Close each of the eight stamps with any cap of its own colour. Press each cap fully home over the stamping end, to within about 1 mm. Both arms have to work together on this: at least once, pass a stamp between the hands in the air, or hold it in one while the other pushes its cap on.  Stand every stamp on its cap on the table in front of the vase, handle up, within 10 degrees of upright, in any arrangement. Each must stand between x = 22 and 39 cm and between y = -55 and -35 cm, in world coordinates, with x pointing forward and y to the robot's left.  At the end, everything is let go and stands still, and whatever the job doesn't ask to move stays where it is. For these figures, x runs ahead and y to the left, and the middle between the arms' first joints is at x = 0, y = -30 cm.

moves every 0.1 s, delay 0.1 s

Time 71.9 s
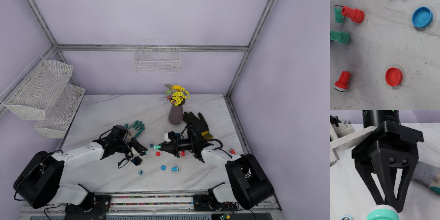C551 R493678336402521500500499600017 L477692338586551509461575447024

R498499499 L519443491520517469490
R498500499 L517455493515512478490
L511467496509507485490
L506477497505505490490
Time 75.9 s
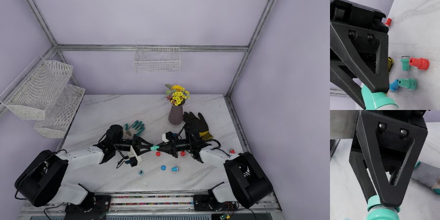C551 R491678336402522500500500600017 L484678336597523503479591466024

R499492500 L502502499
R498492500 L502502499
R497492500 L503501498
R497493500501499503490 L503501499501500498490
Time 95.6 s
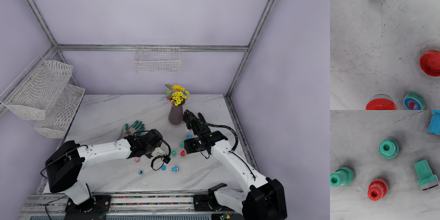C551 R535688345481590540595506531050 L491699347529586542441551437017

R507496518512495495500 L500514483489507503490
R502497513508497497500 L499508488493504502490
R502498510506499498500 L498506491494502502490
R502499509505500498500 L498506493495502502490
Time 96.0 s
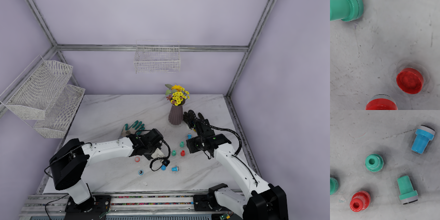C551 R536687347481587545593502536050 L491701344531589535437546437017

R502499508505501499500 L497506493496502502490
R502500507504501499500 L497506495497501502490
R501499505 L497505496497501502490
R501498503 L497505497
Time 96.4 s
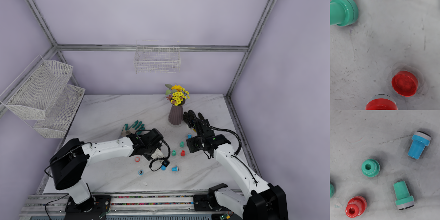C551 R537688349482586548593499536050 L491702343530590532436544437017

L499502499
hold
hold
hold
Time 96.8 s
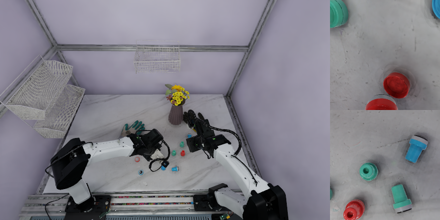C551 R537687350483585549593499536050 L491703342529591530436542436017

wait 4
L500504501
L500507502
L500513502
L501517502
L500514501
L499510499
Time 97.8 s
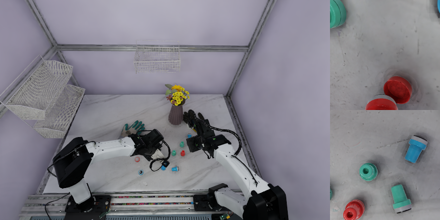C551 R537687350483585549593499536050 L491706343529591530435542436017

L500505499
L500504499
L499504499
L498504498
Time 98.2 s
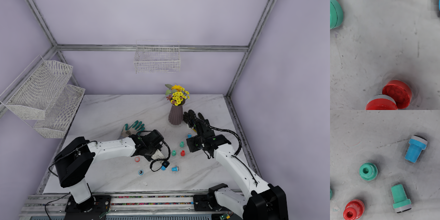C551 R537687349483586549593499536050 L491706343530590531436543436017

L498504498
L499502499
hold
hold
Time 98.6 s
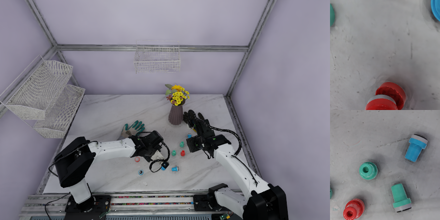C551 R537687349483586549593499536050 L491707343529591531436542436017

hold
hold
hold
R508509499494494497500 L500502499
R515519499489488494500 L500505499
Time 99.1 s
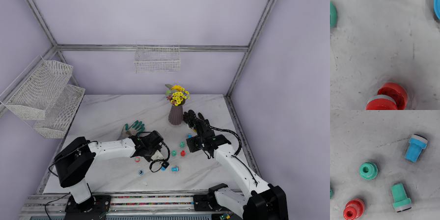C551 R538687349483586548593498536050 L491708343530590531436543436017

R520530498481480489500 L499505498
R517534497476473488500 L498505497
R508529498481475491500 L497504496
R502524497487480495500 L496503495
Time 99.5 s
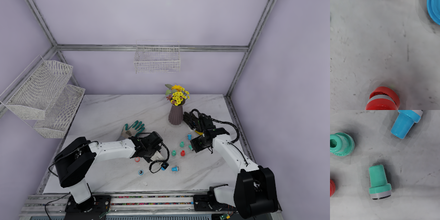C551 R546699350489596526587496550050 L490709343530590531436543436017

R497513496493486498500 L494503493
R496506498497491500500 L493504492
R496502499498495501500 L492504492
R496501499498497501500 L492505492
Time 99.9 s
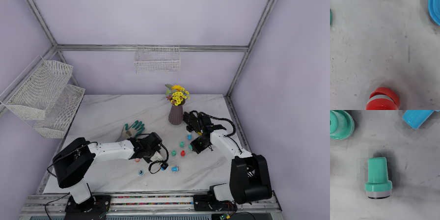C551 R546702349490597521581496559050 L490709342532589533437546437017

R496501499498498502500 L492505492497500505490
R496501499498498502500 L493506493495500507490
R496501499 L493506494490499511490
R497500500 L495507496487499515490
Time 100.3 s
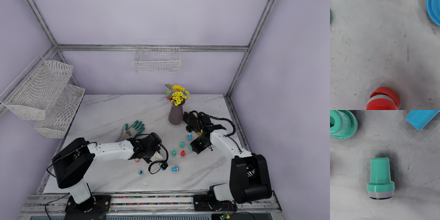C551 R545702349488597519580498560050 L490709342530590531436543437017

L497508496484500517490
L495508495482500519490
L491509493480500520490
L489510492479500521490
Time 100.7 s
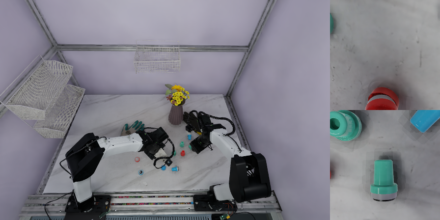C551 R545702349487597519580499560050 L494709345519596520432527432017

L486511490480500520490
L485511489481500520490
L483511487485500516490
L484511487489500512490
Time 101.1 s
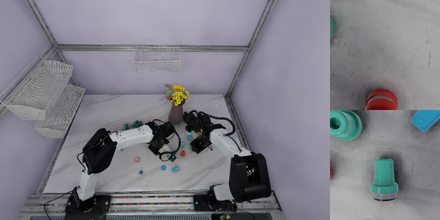C551 R545702349487597519580499560050 L495710347507600507430510430017

L483504487492500509490
L484499488493500508490
L486492489493500508490
L489486492495500506490
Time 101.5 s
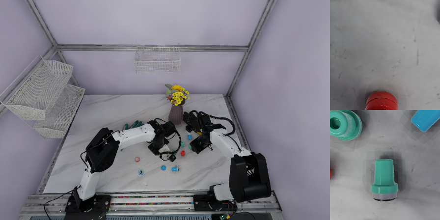C551 R545702349487597519580499560050 L493709345503600504429504429017

L492480490496488504490
L492478486496475504490
L493477482496459503490
L497475481497448501490
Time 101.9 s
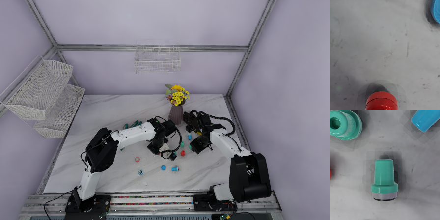C551 R545702349487597519580499560050 L492706344500600501443501418016

L500475481498441500490
L503474482498437500490
L506474487499435500490
L508476490499434500490
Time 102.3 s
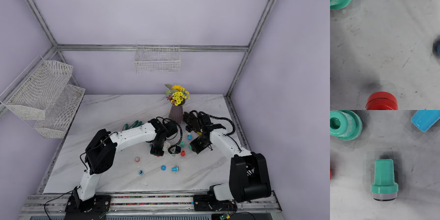C551 R545702349487597519580499560050 L493702340500600500495500400016

L508480494499434500490
L508486495498433501490
L507493499497433502490
L507499501496433503490
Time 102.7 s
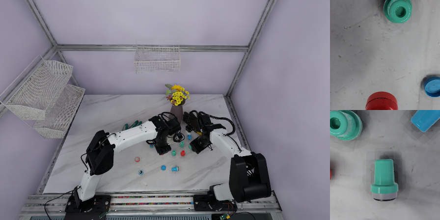C551 R545702349487597519580499560050 L498696341504600502555500416016

L506502503495434504490
L505502505495434504490
L504502506496440504490
L502503505497446504490
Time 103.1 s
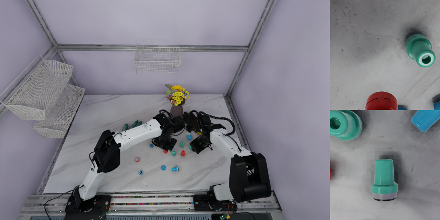C551 R545702349487597519580499560050 L503696344504600501593496463016

L499506503497460505490
L496509502497471505490
L494508500498482506490
L493505500498489505490
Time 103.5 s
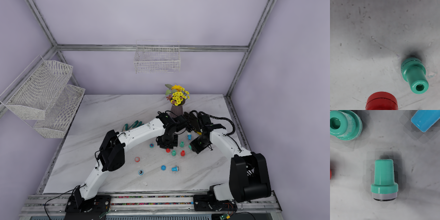C551 R545702349487597519580499560050 L505698344504600500600496494016

L493502500499493505490
L492501500499496505490
L492501500499497505490
L491502499499498505490
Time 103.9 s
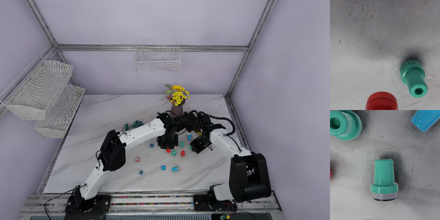C551 R545702349487597519580499560050 L505698344504600499600496498016

L492503499500498505490
L493502500500499504490
L495501501
L498501502
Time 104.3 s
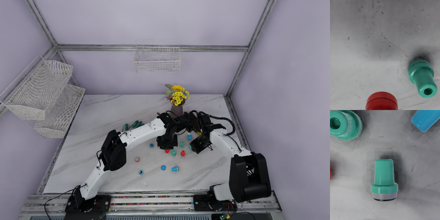C551 R545702349487597519580499560050 L503699344500600498600500500016

L499499502
hold
hold
hold
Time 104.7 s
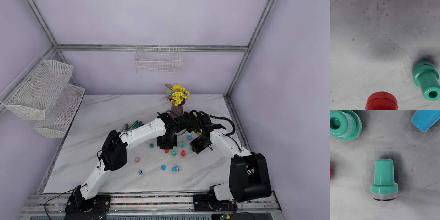C551 R545702349487597519580499560050 L503699344499600498600501500016

hold
R497513505 L501507500
R494526510 L501514500
R493535511500499499500 L501522500
R493537509 L502526500
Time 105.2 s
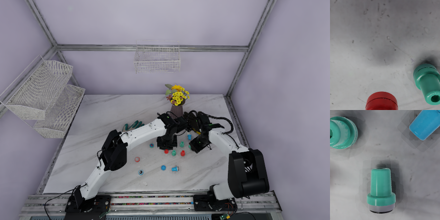C551 R544707351488598517579499561050 L502702344498600498600502500016

R495529507 L504523502
R496521507 L505519503502500497490
R498513504 L505515503502500497490
R499508500 L504513502
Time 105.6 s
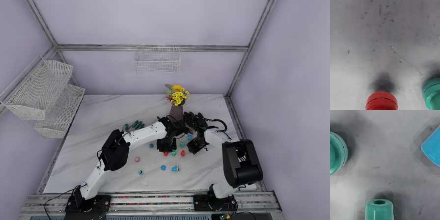C551 R542714354488598518579498561050 L502708344498600498600502500016

R500506497 L504510502
R500506495 L503509501
R500506494 L502509501
R500506493 L501509500
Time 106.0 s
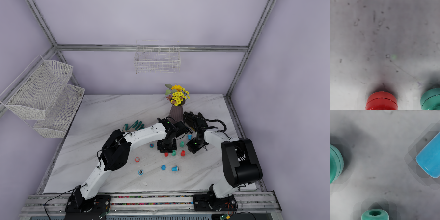C551 R542715354488597520579498561050 L503710344499600499600501500016

R501505494 L501508500
R501502498 L500509499
R500501500500501500460 L500505499500500500514
R500500500500500500460 L500502499500500500513
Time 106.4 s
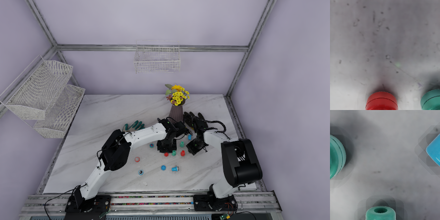C551 R542716353488598519579498561031 L503710344499600499600501500017

R500500500500500500469 L500500499500500500510
R500500499500500500477 L500499499
R500500499500500500477 L500486499
R500500500500500500477 L499474499
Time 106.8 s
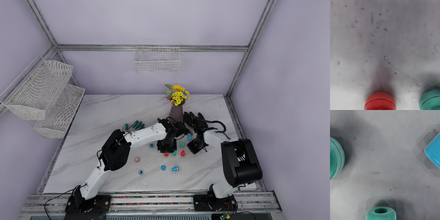C551 R542716353488598519580498561024 L503710344500600499600500500028

R501491498 L498465497500504492512
R502483496 L494464492500508485512
R495468489503498501490 L489466486500514472507
R488453485508496503490 L495461487502519459500
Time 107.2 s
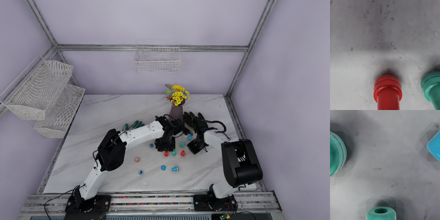C551 R542714351488598517579499561024 L498703342506600497600494497039

R472448476517491505490 L503461489504523448500
R461453465521489506490 L512462492506527442500
R454466455523487507490 L515466490508529439500
R454473456524488508490 L515465487509531437500
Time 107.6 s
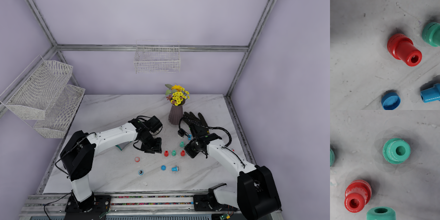C551 R529698340478591536569489572024 L490698338546588491587453483039

R454476463526490509490 L513461483510532436500
R452474470528492510490 L511454480512533434500
R455476481524497510490 L511452477513530440500
R460477490521502510490 L510451474513527445500
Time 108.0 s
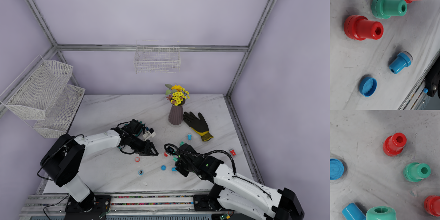C551 R512694322461579548551475582024 L488696333580556479549418471039

R471482504516507509490 L514455478513521458500
R479488511512508508490 L515461482512516469500
R489491514508508506490 L512467489511511478500
R494490512506506506490 L507475491508508485500
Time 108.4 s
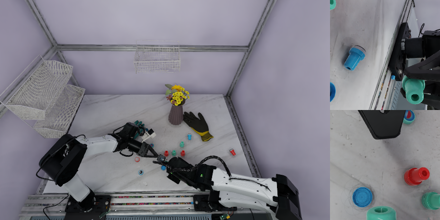C551 R506693321461573556554468578024 L491690331590534472521411461039

R495487509505504506490 L504480490505507489500
R495488507504503506490 L503483489504506490500
R496490505503502505490 L503484490504506491500
R496490505503502505490 L502485490504506491500
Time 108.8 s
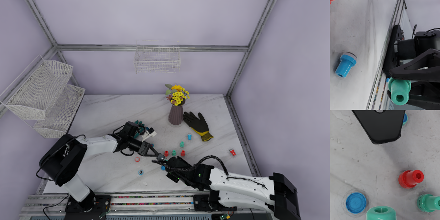C551 R505692323460571559556468576024 L492688330591531471517410459039

R497491504503502504490 L502486492504505493500
R498493503502501503490 L501489494503504494500
R498496502 L501493497502502497500
R499498501 L500498499
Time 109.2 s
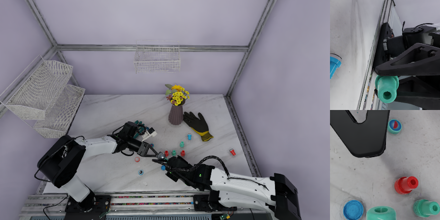C551 R504690323459568561558468575024 L492685328591526468510411456039

hold
hold
hold
L509503496
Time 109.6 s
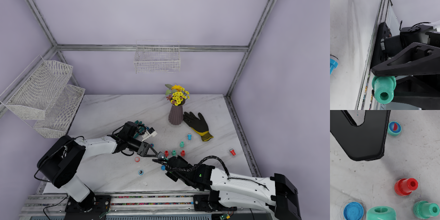C551 R504690324459568561558468575024 L492684328591525468509411456039

L519505492501499501500
L525506491
L526507497501497502500
L521508505500495502500
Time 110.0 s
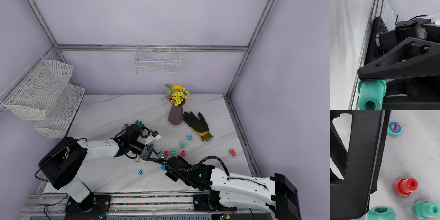C551 R504690324459568561558468575024 L498684322590525464506412454039

L517511508499494503500
R497498499 L512510509499494502500
R495497499 L509508508500495502500
R494496500500499503490 L507507507500496502500
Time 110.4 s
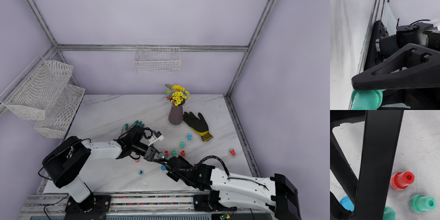C551 R506691324462569561558467574024 L501685323591525466508411455039

R493496500500499503490 L506507507500497502500
R493496500500499503490 L506508507501497502500
R494496500500499503490 L506508507501497502500
R493496500500499503490 L506507506501497502500
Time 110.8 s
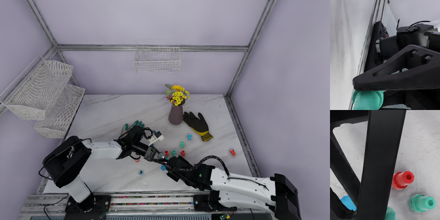C551 R504690324459568561559469575024 L501686323591526466509411455039

L503503505
R505503499500501497490 L501498506500498500461
R507505499499501496490 L500497504500499499461
R506503500500501496490 L499500503500499500483
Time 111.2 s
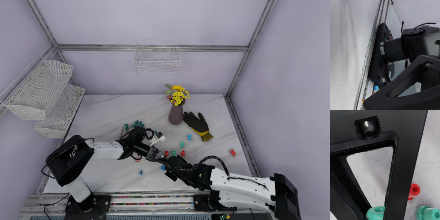C551 R503689324456566561559470575024 L502687323591526467509411455017

R505503499500501497490 L500500502500499500484
R505503499500501497490 L500500501500499500484
R505503499 L500501501499499501484
R505504499499501497516
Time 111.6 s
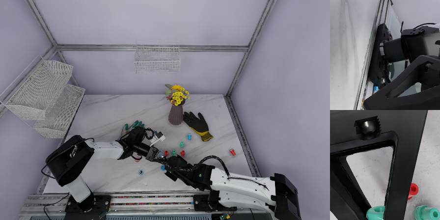C551 R503689324457566561559469575024 L503687323591526467509412454017

R504504499499500498516 L499501501
R504504499499500498514
R502501500
R503496497 L493498500
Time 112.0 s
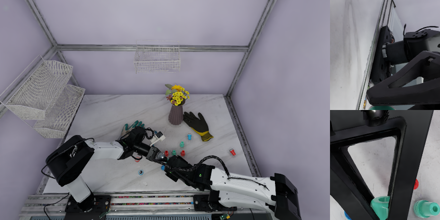C551 R504690323459568560558468575039 L503687324591527469511411455017

R504491494 L488496502
R503491495 L470484499511501496490
R502492498 L454470493524502492490
R491496516495505498500 L444453488541502487490
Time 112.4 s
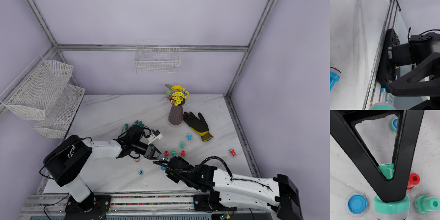C551 R506689321458569560556468576039 L496685328593529475513415450017

R480498530489507496500 L443448486553503485490
R467504546478511492500 L448450492558503486490
R462516550470511489500 L453454499560503487490
R462521545465511488500 L463462508553503489490
